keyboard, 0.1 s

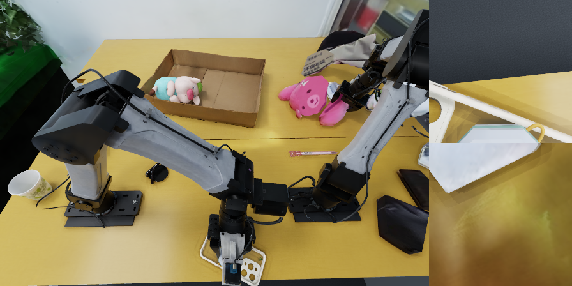R 484 525 572, -13 97 22, 79 24 -57, 53. L 34 534 67, -4 87 -49, -100 -1 8, 44. Camera 551, 0 80 60, 100 0 0

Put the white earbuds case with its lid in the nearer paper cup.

R> x40 L> x9
